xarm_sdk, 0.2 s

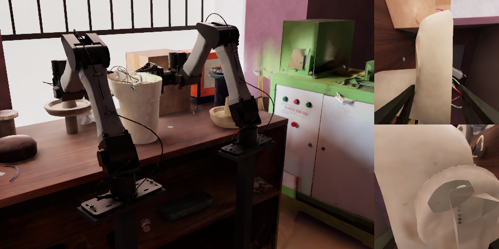R 420 -125 195, 18 98 -1, 4 -1 -100, 80. L 437 -11 204, -12 -99 -1, -2 -1 100, 81. Camera -697 708 488, 68 -66 -32, -70 -72 0
right.set_servo_cartesian([419.6, -124.6, 194.9, -90.3, -2.6, -10.2])
right.set_gripper_position(742)
left.set_servo_cartesian([437.3, -11.4, 204.2, 90.6, -1.3, -6.7])
left.set_gripper_position(744)

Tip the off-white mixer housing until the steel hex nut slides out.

right.set_servo_cartesian([415.4, -129.3, 191.1, -90.5, -0.2, -10.8])
right.set_gripper_position(748)
left.set_servo_cartesian([433.0, -19.6, 195.4, 90.7, -0.2, -8.5])
left.set_gripper_position(750)
